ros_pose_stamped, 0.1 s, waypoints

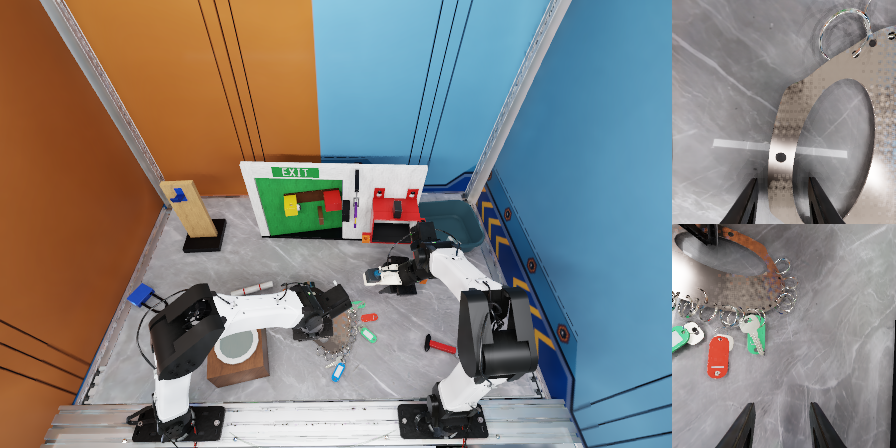R 318 -189 93, 16 57 -80, 95 13 29, 39. L 220 0 14, 21 2 -98, 10 -99 0, 37. Camera -123 -69 888, 64 0 -77, -1 -100 -1
right_pose: {position: {x: 0.3179, y: -0.1886, z: 0.0933}, orientation: {x: -0.592, y: -0.742, z: -0.289, w: 0.122}}
right_gripper: {position: 0.0391}
left_pose: {position: {x: 0.2198, y: 0.0003, z: 0.0142}, orientation: {x: -0.993, y: -0.050, z: -0.107, w: 0.003}}
left_gripper: {position: 0.0367}

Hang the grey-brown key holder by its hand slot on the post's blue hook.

right_pose: {position: {x: 0.3159, y: -0.1886, z: 0.0973}, orientation: {x: -0.595, y: -0.740, z: -0.289, w: 0.123}}
right_gripper: {position: 0.0392}
left_pose: {position: {x: 0.2198, y: 0.0003, z: 0.0142}, orientation: {x: -0.994, y: -0.048, z: -0.103, w: 0.005}}
left_gripper: {position: 0.0362}
